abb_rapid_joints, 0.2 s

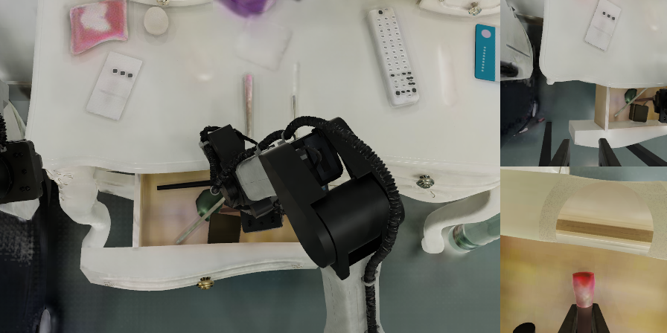R joints 28 122 49 -17 20 112, 281 -146 -96, 16 -30 -94, -98 -12 -13, 11. L joints 0 60 53 -54 11 -9, 256 197 178, 48 -19 -85, 4 -97 24, 23. Camera -4 4 895, 34 -12 -93, -3 -99 11
T_ROB_R: MoveAbsJ [27.9,121.5,48.6,-17.1,19.9,111.9], vmax, fine, tool0;
T_ROB_R: g_MoveTo 11.1;
T_ROB_L: MoveAbsJ [-0.2,59.8,53.2,-53.7,11.3,-9.1], vmax, fine, tool0;
T_ROB_L: g_MoveTo 22.8;

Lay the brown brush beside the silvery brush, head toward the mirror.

T_ROB_R: MoveAbsJ [28.0,119.2,48.5,-20.0,19.9,111.8], vmax, fine, tool0;
T_ROB_R: g_MoveTo 4.3;
T_ROB_L: MoveAbsJ [-0.3,58.3,51.9,-54.5,13.9,-7.7], vmax, fine, tool0;
